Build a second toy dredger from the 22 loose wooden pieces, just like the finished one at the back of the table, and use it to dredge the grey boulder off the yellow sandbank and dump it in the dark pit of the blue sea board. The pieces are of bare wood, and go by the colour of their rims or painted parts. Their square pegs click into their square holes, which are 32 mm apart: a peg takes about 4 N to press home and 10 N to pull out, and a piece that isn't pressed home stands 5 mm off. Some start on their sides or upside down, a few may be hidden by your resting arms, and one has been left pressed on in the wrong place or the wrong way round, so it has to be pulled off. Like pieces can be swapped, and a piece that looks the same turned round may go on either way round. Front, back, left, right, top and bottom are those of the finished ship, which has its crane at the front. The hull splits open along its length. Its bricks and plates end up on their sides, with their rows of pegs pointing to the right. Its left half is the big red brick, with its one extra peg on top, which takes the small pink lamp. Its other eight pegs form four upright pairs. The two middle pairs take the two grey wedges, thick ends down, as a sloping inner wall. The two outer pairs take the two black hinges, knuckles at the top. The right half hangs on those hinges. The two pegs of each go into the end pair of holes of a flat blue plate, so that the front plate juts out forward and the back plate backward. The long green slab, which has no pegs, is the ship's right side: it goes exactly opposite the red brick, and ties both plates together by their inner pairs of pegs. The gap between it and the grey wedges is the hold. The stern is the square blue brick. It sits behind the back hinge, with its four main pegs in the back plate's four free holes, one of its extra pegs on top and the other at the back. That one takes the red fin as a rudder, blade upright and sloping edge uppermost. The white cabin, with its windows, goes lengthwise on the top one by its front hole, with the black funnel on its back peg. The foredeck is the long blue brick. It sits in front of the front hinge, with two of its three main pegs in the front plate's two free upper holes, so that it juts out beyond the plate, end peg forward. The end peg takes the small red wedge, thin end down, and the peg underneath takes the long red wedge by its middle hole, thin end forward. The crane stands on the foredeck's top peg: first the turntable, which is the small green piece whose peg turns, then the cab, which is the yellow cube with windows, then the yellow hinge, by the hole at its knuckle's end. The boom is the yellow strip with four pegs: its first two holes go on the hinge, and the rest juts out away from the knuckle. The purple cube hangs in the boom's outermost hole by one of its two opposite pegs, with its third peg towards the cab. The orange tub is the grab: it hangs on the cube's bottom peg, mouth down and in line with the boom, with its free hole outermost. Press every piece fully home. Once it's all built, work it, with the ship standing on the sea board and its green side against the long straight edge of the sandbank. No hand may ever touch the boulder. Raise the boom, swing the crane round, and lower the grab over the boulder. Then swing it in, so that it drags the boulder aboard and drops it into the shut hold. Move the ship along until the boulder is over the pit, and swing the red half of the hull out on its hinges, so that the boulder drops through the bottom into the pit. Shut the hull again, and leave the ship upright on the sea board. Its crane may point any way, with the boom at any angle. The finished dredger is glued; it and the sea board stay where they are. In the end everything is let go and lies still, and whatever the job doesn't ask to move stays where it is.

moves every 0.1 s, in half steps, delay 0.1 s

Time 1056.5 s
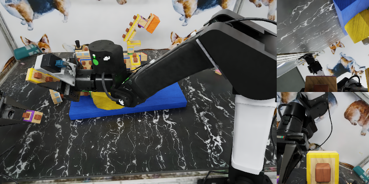C541 R436572344400503507504445584031 L425597335585549519511448585031

R493542493 L504478513505488489490
R494538494 L504480513507490490490
R496534496 L503482511507490490490
R496534496 L503482511507490490490
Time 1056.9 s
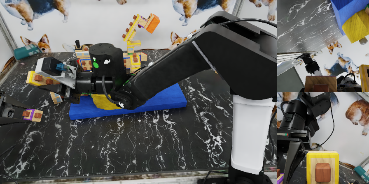C541 R435573344400503507504445583031 L425597335585548520509448585031

R496536496 L503482511506490491490
R496536496 L504482510506492491490
R496536496 L504482510506492491490
R496536496 L504482510508492491490
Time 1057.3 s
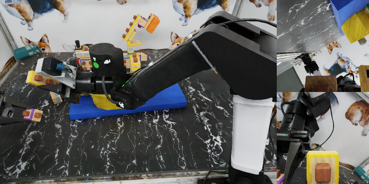C541 R435573344400503507504445583031 L425597335585548521509448585031

R496536496 L504482510508492491490
R496532496 L504482510508492491490
R499520499 L504482510507492493490
L504484510507492493490
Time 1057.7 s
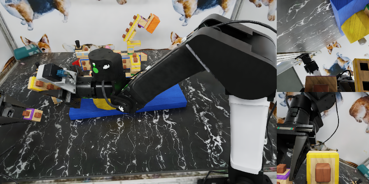C541 R435578343400505506502446584031 L425596336585547522508448585031

R499496501 L503486508507494493490
L504488507506494494490
L503488506504494493490
L503488506504494493490
